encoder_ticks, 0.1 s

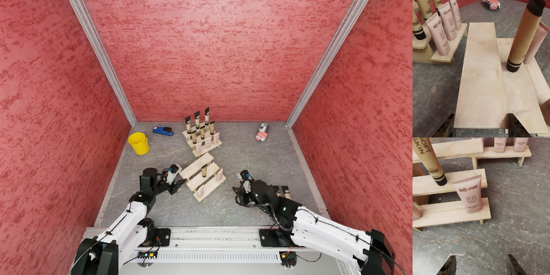R joints 52 45 21 -11 12 11, 200 -110 131, 65 51 -57, 59 -81 -5, 50. L joints -9 51 13 8 36 20, 251 166 118, 59 -68 -43, -75 -66 0, 51. Camera -120 50 894, 63 -1 -78, 0 -100 1
2645,2558,2284,1921,2187,2171,50,1944,2628,2192,2139,2454,2277,51

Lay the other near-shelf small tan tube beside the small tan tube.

2697,2650,2248,2255,2250,2112,51,1944,2628,2192,2139,2454,2277,44
